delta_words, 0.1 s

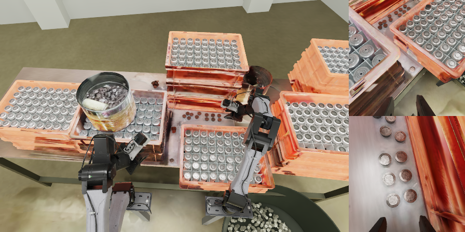R 306 899 614, -57 76 30, 28 -17 95, 39. L -113 694 288, 58 64 51, 66 1 -75, 26. Camera 969, 1 83 55, 100 -1 0

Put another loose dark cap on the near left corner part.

R left 18 down 33 near 1 tipnear 2 ccw 2 tipleft 3 open 1 L tipaway 0 open 1
